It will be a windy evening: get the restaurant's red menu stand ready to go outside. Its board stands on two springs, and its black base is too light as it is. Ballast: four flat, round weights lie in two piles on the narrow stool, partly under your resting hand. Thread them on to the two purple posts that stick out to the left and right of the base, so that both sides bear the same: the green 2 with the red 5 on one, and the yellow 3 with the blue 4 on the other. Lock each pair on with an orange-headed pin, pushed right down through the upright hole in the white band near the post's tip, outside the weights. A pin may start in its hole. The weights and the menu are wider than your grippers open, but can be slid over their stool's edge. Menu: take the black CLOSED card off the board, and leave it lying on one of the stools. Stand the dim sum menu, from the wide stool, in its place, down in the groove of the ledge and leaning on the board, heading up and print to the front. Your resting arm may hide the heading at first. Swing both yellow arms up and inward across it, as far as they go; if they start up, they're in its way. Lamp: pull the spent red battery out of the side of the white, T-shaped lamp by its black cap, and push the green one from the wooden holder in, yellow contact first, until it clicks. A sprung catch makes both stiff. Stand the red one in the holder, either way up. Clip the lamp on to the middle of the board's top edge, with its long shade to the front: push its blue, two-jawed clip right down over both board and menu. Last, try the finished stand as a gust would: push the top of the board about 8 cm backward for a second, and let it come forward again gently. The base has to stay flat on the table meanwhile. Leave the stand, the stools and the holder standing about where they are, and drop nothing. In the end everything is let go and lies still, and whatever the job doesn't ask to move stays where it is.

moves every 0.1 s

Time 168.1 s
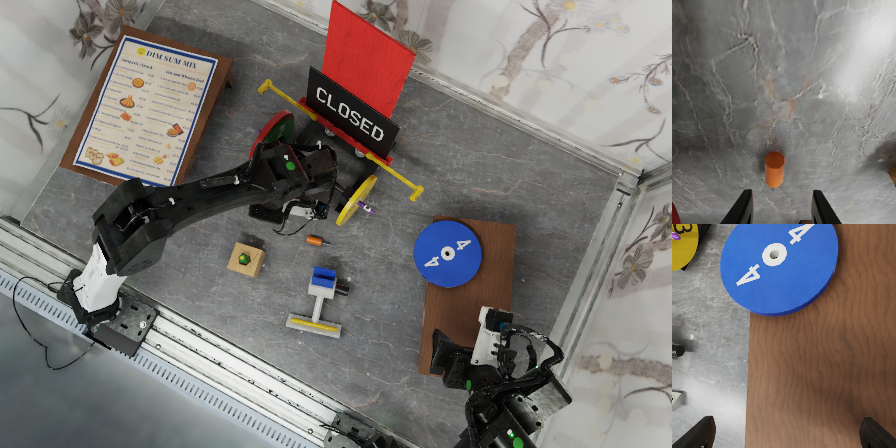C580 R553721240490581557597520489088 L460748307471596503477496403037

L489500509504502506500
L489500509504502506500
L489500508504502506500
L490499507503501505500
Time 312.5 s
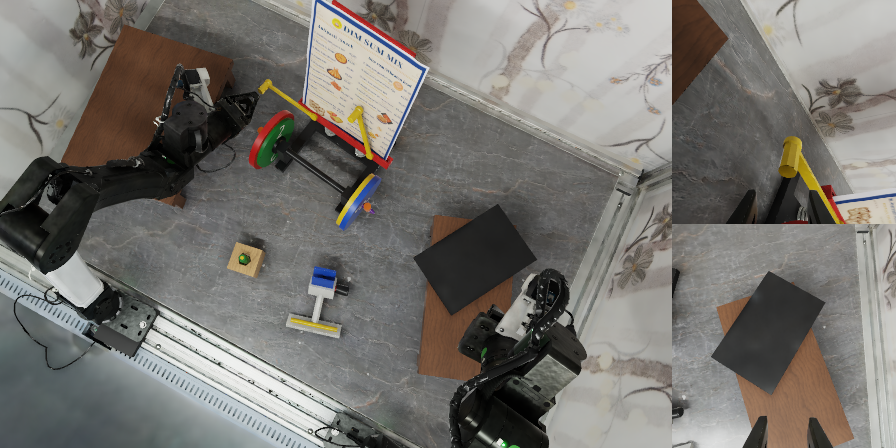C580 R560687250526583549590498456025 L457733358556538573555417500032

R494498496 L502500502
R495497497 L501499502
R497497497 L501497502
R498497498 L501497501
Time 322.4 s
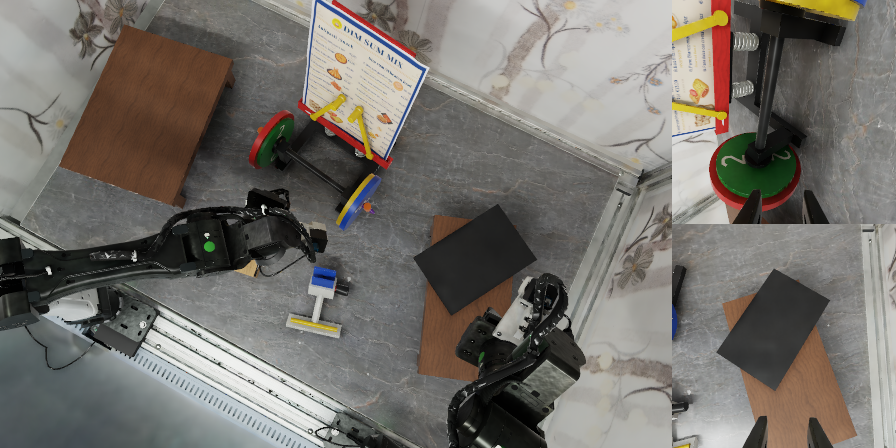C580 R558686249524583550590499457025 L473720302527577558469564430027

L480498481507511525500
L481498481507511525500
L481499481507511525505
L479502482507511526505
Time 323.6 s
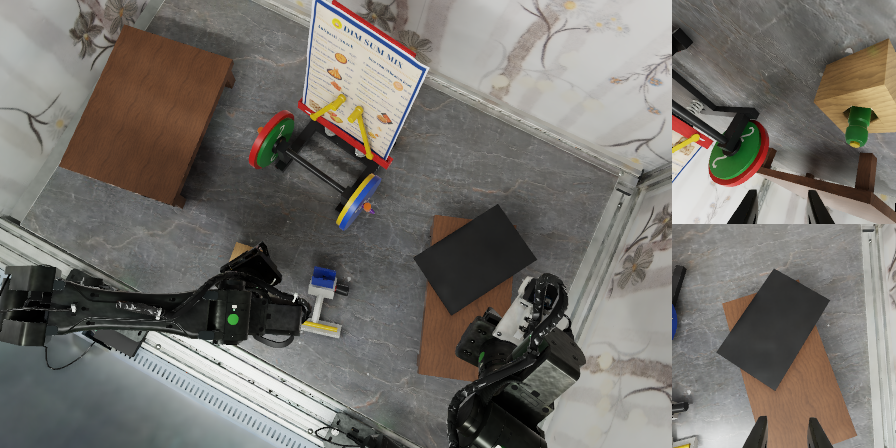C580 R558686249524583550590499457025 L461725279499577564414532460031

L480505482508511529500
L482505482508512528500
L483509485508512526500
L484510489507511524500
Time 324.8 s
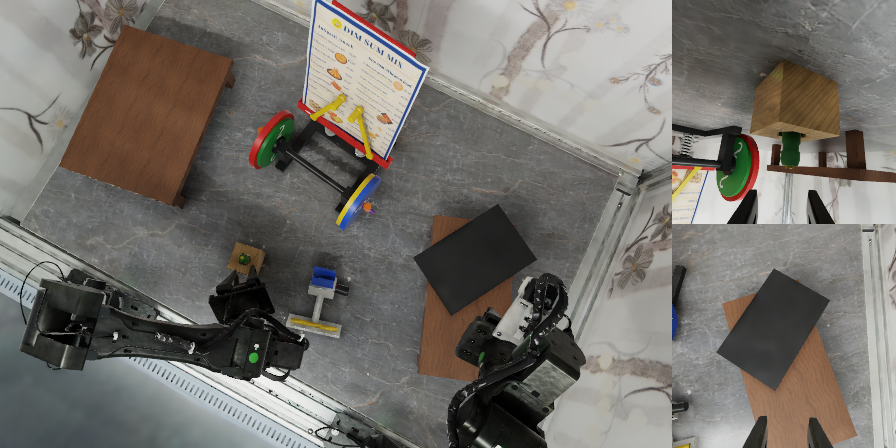C580 R558686249524583550590499457025 L455733272487570570403505476031

L493507510504501508500
L493506508504502508500
L493504507504502508500
L494503507504501508500
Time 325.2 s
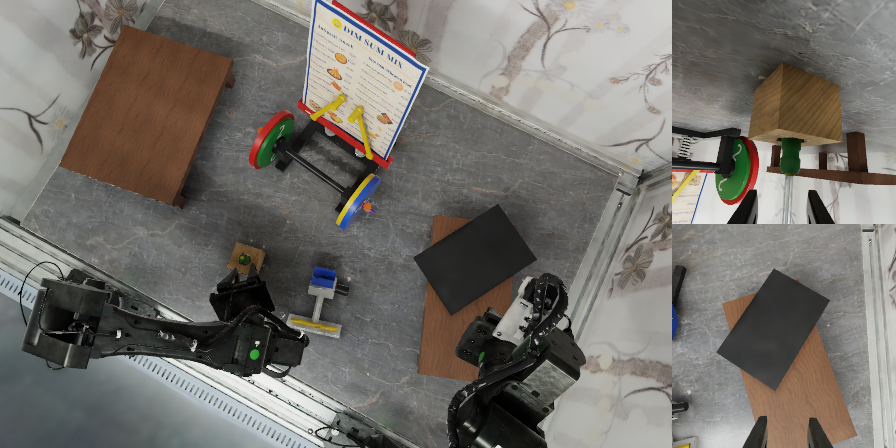C580 R558686249524583550590499457025 L455734272487570570403505477031

L494502506504501508500
L494502506504501508500
L494500505503501507500
L494498504502501505500
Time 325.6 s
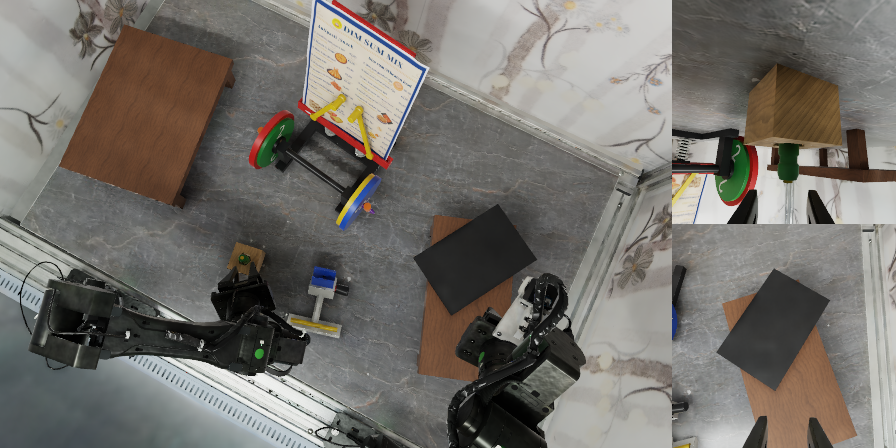C580 R558686249524583550590499457025 L454735273485568572403502477031

L496497503501500503500
L497498501
L498499501
hold
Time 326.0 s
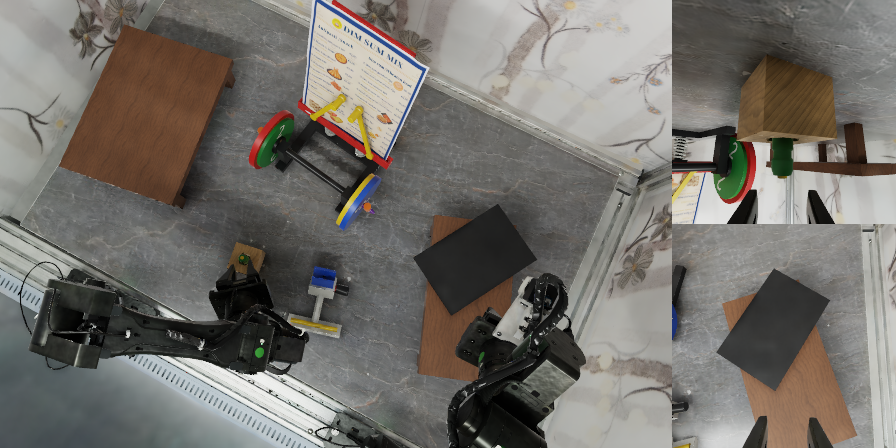C580 R558686249524583550590499457025 L453735274483567573403499478031

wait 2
L501506503
L501510505
L501514507500501499500
L502513505
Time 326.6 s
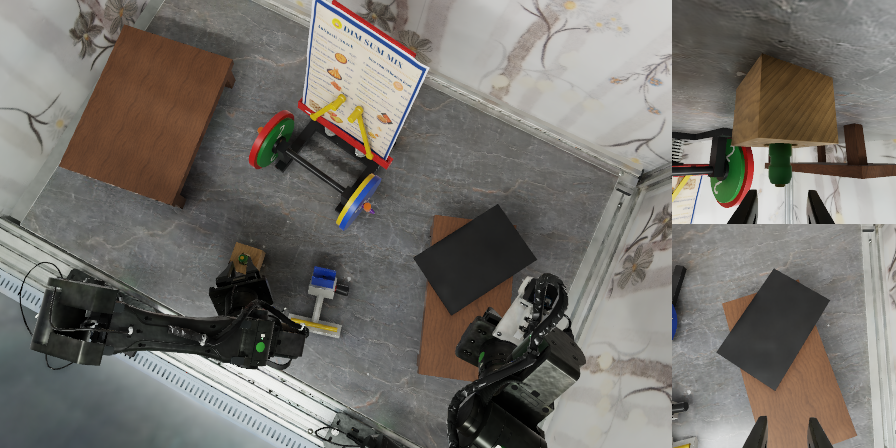C580 R558686249524583550590499457025 L452736276482566573403498477031

L502512504
L504511503
L502512504
L502512505
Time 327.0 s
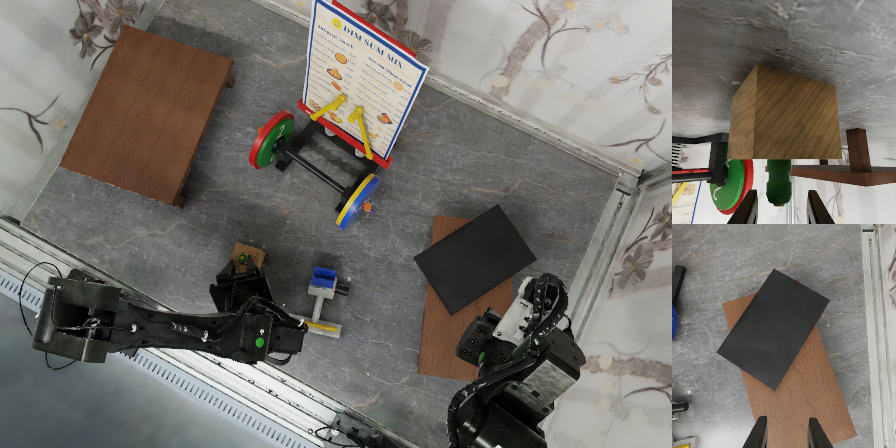C580 R558686249524583550590499457025 L452738277482566573403498478031

L502512505500500498500
L502510503
L503508502
L503506500
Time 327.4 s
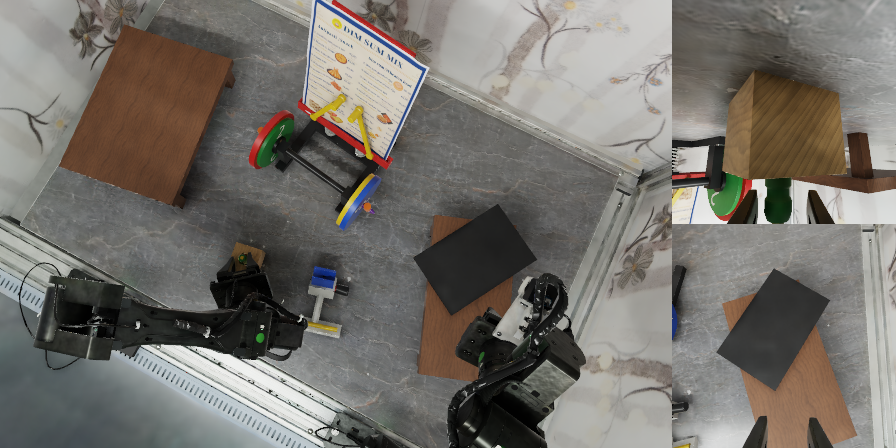C580 R558686249524583550590499457025 L452740278482566573403498478031

L503505500
L502505500
L502505500
L501504500
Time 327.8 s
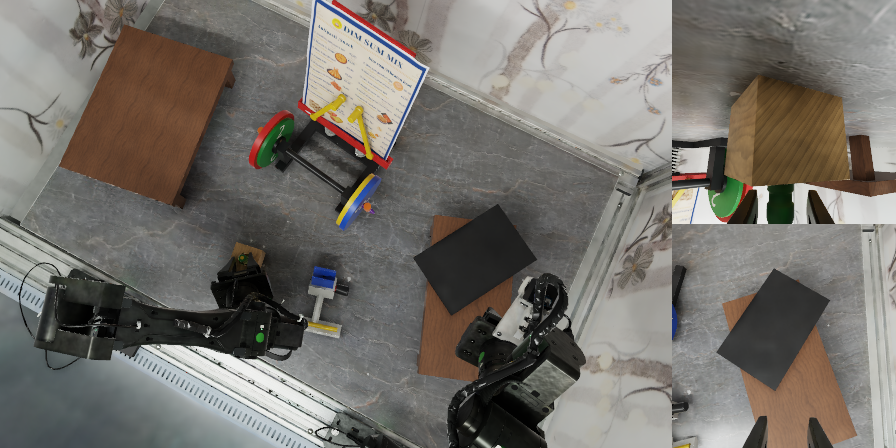C580 R558686249524583550590499457025 L452741279483566573403499478031

L501503500500500500468
L501501500500500500468
L501501500500500500485
L501500499500500500485
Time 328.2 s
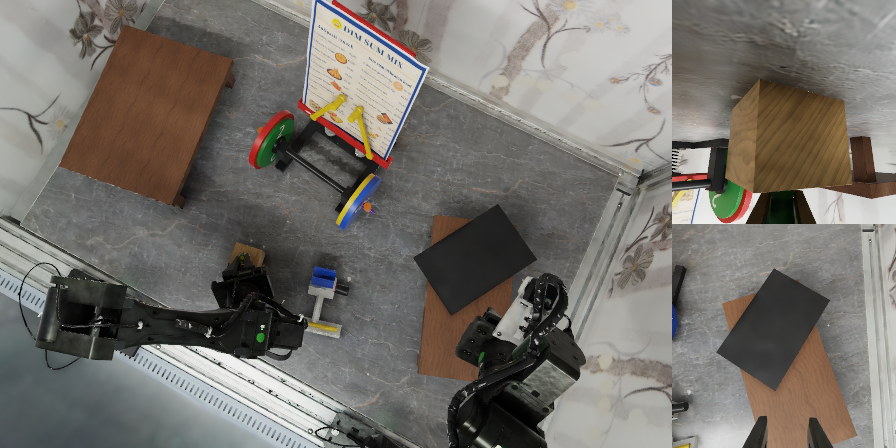C580 R558686249524583550590499457025 L452741279483566573402499478015

L501500499500500500485
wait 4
L497489500500500502490
L493477500500500504490
L494467499499500503490
L496460498
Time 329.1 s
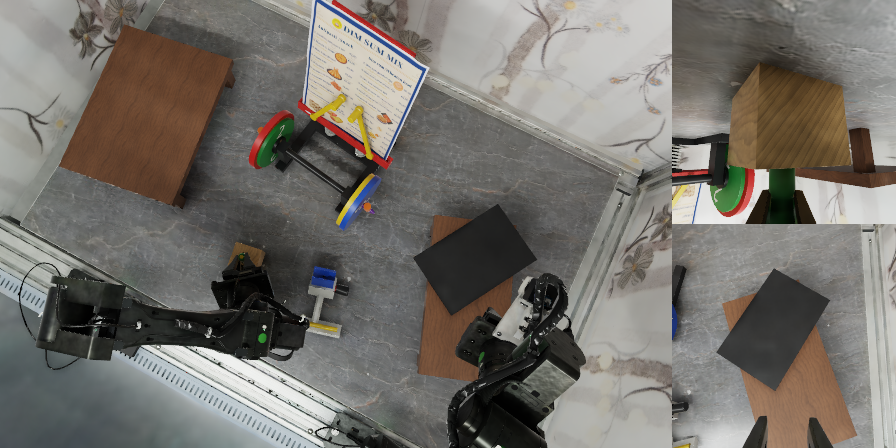C580 R558686249524583550590499457025 L452738279481566573403497478015

L500459498495499497490
L503461498492498493490
L503469504488495488490
L503475509485492485490
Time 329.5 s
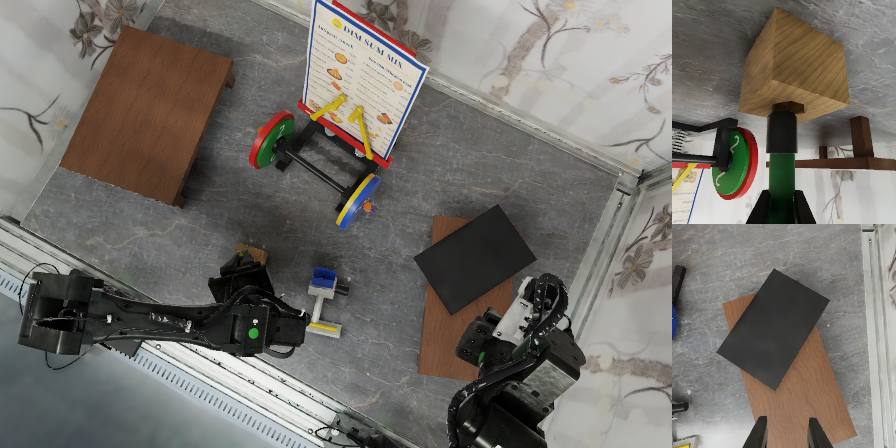C580 R558686249524583550590499457025 L454730279484570569403501476015

L503482512483491483490
L507486510482490481490
L511490507481491479490
L513491505481490478490
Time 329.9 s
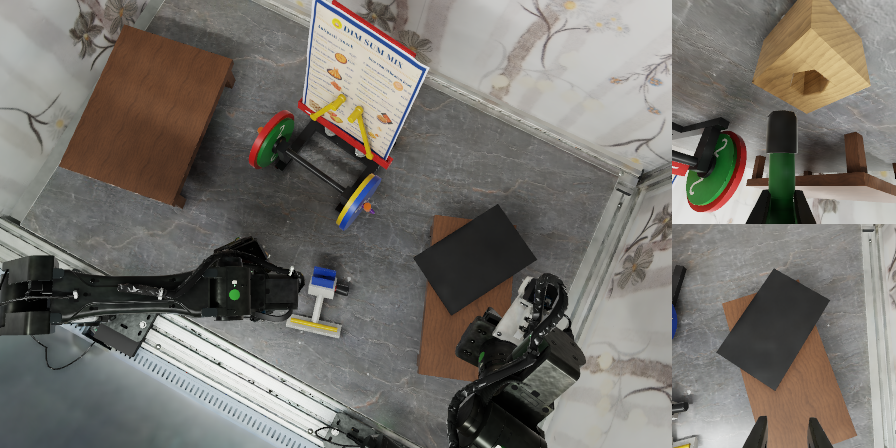C580 R558686249524583550590499457025 L454727285487584553409511461015

L515493505481490477490
L516494504481490477490
L517496504481491476490
L517498503481491476490
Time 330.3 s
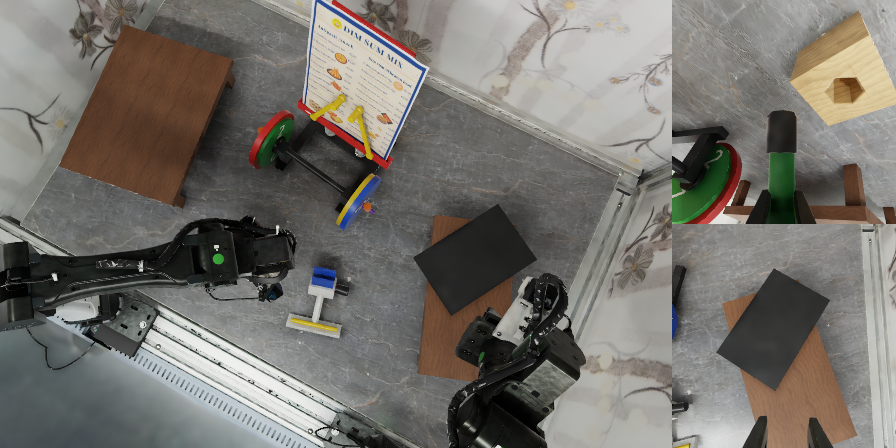C580 R558686249524583550590499457025 L456728289496593537418518446015

L516500503481491476490
L517501502481491477490
L518501502481491476490
L520500502481491475490
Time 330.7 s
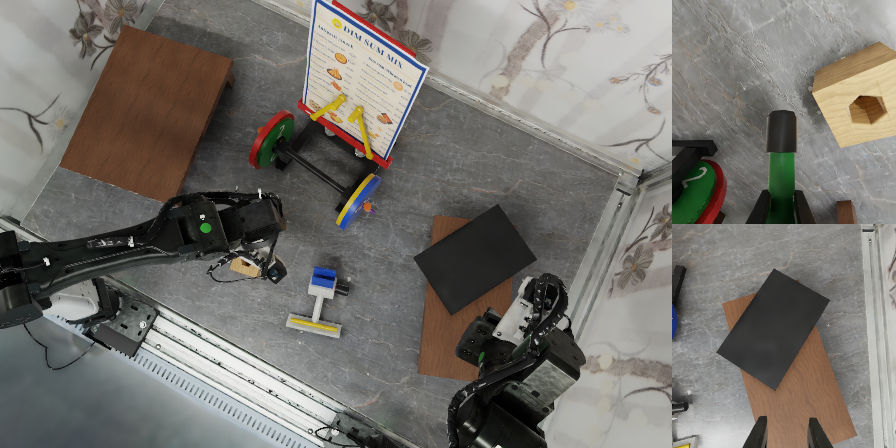C580 R558686249524583550590499457025 L456731292505597522427519435015

L520500503481491474490
L521499503481491474490
L522499503482491473490
L522498503482491473490
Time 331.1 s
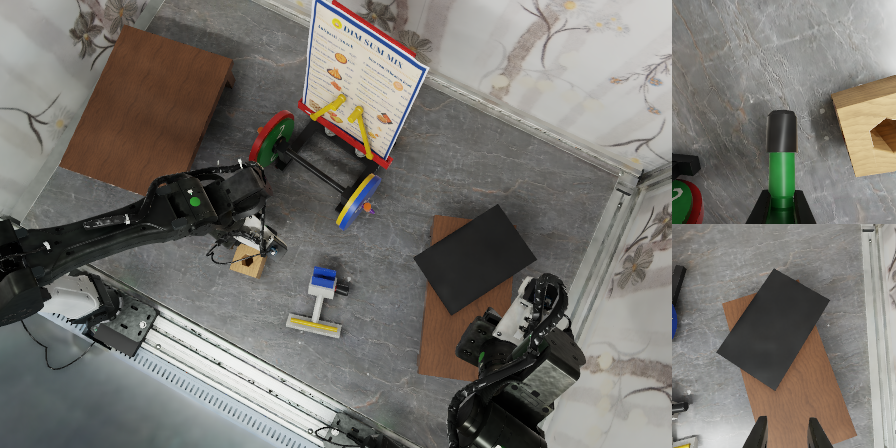C580 R558686249524583550590499457025 L457737295521598504440516421015

L522498503482491472490
L522496504483491472490
L522496504483491472490
L522495504484492472490
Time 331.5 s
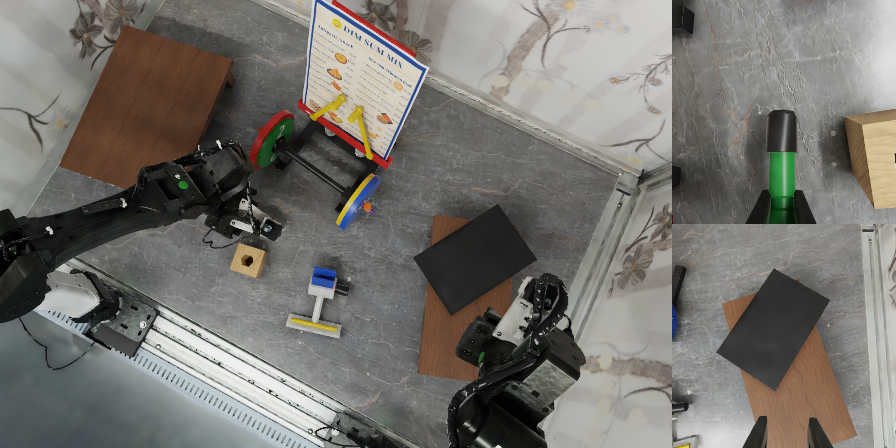C580 R558686249524583550590499457025 L458741297536593493452511413015

L521497505484492472490
L519499506483492473490
L515503506484492476490
L512505507486493478490
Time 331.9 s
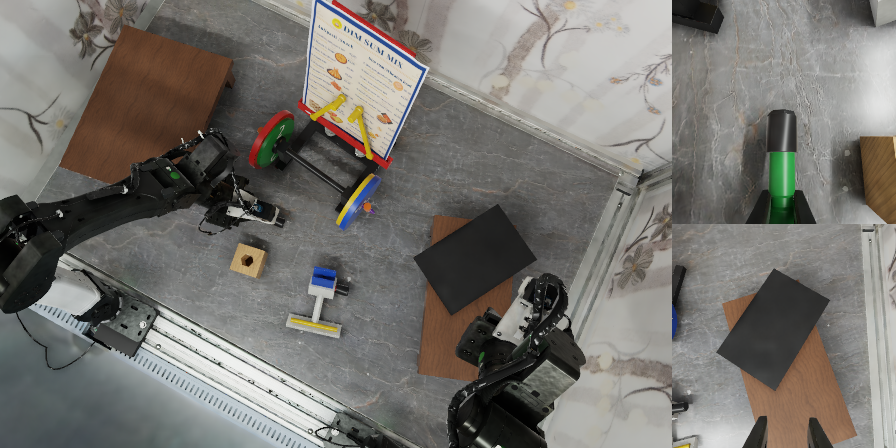C580 R558686249524583550590499457025 L459747300554582483467502406015

L511506503490496482490
L512505501494498485490
L513502500497500487490
L513500500499501489490
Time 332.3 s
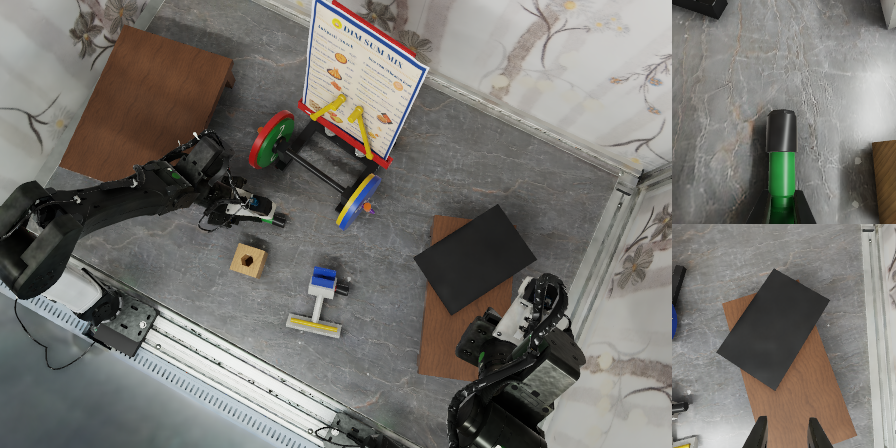C580 R558686249524583550590499457025 L459752300560577479471497404015

L511498501499501490490
L510496500500501491490
L508497500499501492490
L507498499499501492490
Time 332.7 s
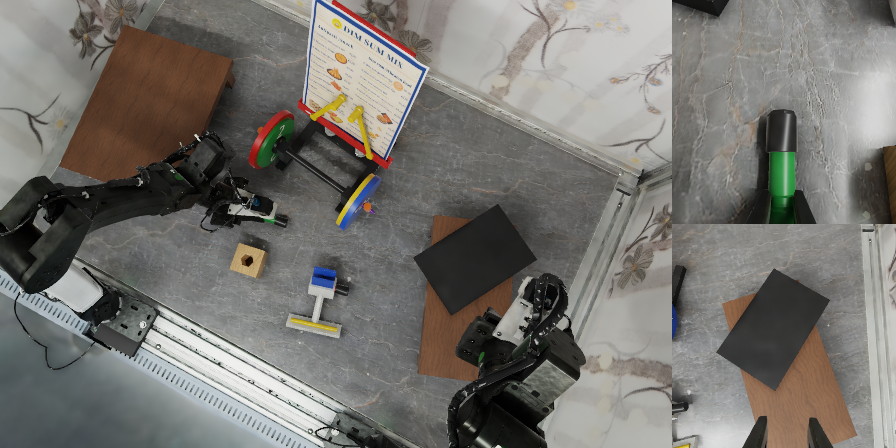C580 R558686249524583550590499457025 L460755301562576479471497404015

L507499499499501493490
L505500498500501494490
L504500498500501495490
L503500498500501496490
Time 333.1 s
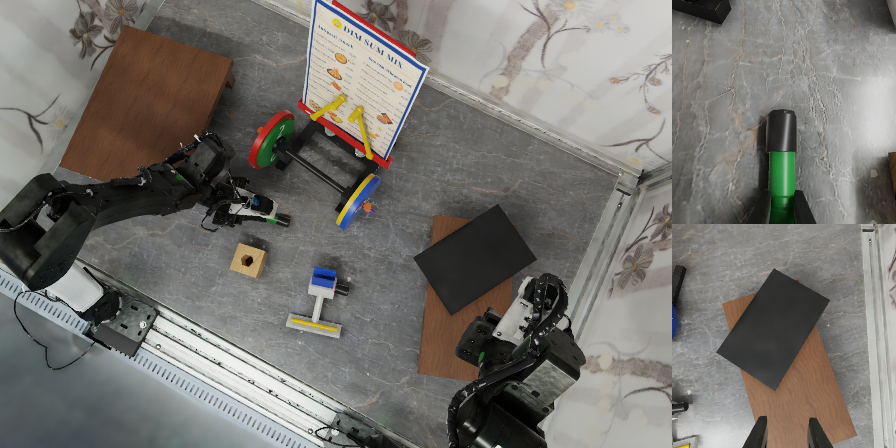C580 R558686249524583550590499457025 L461755301564573479471498404015

L502499498499501497490
L501499498
L501499498
L501499498
L501499498500500498517
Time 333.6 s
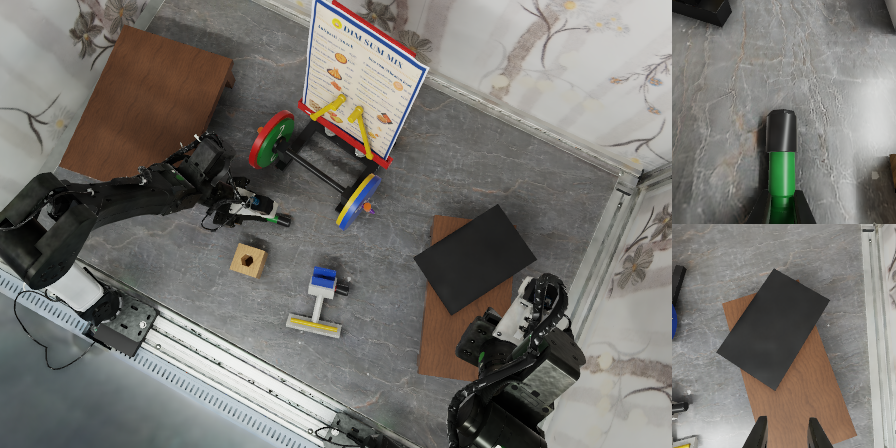C580 R558686249524583550590499457025 L461755301565573478471498404016

L501499498500500498517
L500499498500500499515
hold
hold
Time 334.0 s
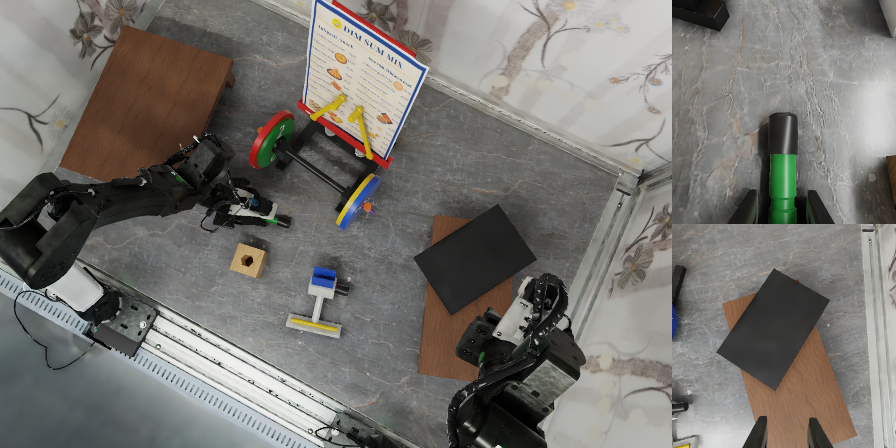C580 R558686249524583550590499457025 L461755300566571478470498405031

hold
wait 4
L492492496499501503500
L484484493498502507500
L490471490503507507500
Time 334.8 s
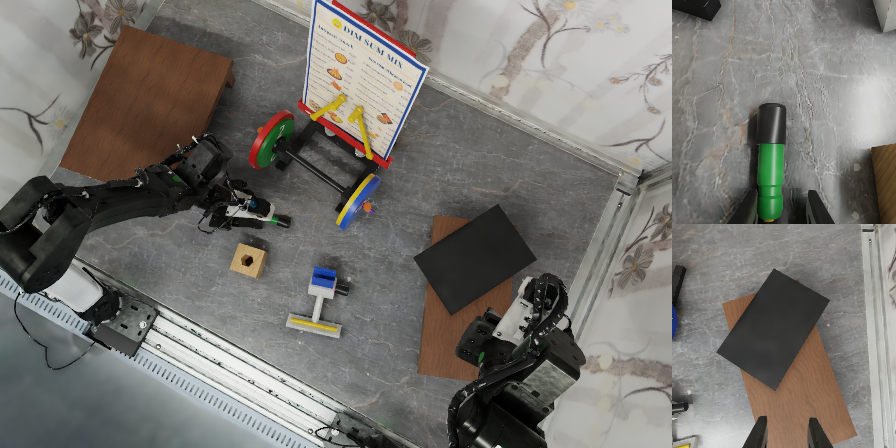C580 R558686249524583550590499457025 L459755299564573477471495405031

L501460491509512505500
L514459489513518504500
L519466484515522505500
L517475479514523507500
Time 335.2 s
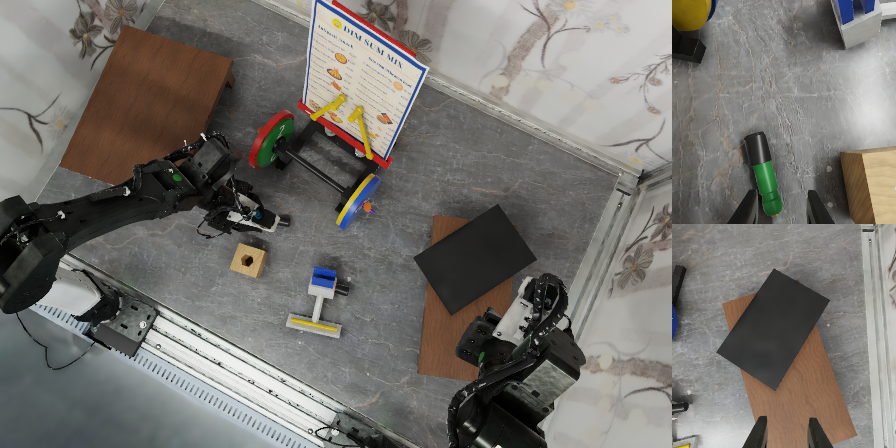C580 R558686249524583550590499457025 L462744295554580476456503410031

L513480479514522508500
L513480481515522507500
L514480482515522507500
L515481482515522507500
